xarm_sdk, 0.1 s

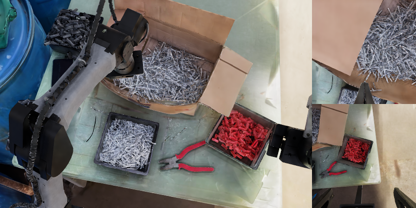R 273 -276 316, 45 -1 -89, -1 -100 0, 93. L 430 148 160, 27 5 -96, 33 -94 4, 2. Camera 51 -32 896, 37 9 -92, 24 -97 0
right.set_servo_cartesian([273.2, -275.8, 315.7, 180.0, -26.7, -0.6])
right.set_gripper_position(849)
left.set_servo_cartesian([429.7, 148.3, 159.9, 177.6, -15.5, 19.7])
left.set_gripper_position(22)

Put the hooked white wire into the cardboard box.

right.set_servo_cartesian([273.1, -275.6, 315.7, 180.0, -26.7, -0.6])
right.set_gripper_position(850)
left.set_servo_cartesian([465.0, 129.3, 177.9, 178.5, -20.7, 16.5])
left.set_gripper_position(0)
